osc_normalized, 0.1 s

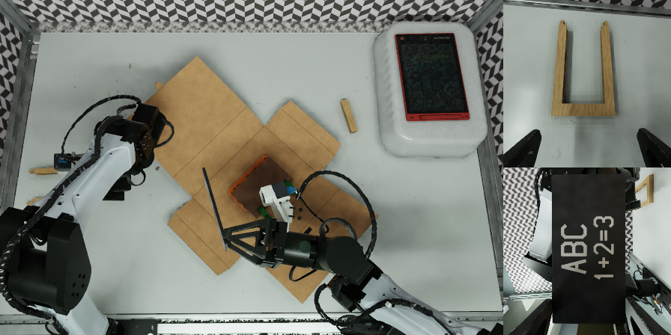R 193 38 215, 17 99 4, -13 6 -99, 68. L 344 338 59, -3 69 -73, 100 8 3, 89. Camera 155 7 851, 25 -1 -97, -1 -100 1

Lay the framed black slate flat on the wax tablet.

[0.000, 0.000, 0.000, 0.000, 0.000, 0.000, -0.16, 0.000, 0.000, 0.000, 0.000, 0.000, 0.000, -0.94]
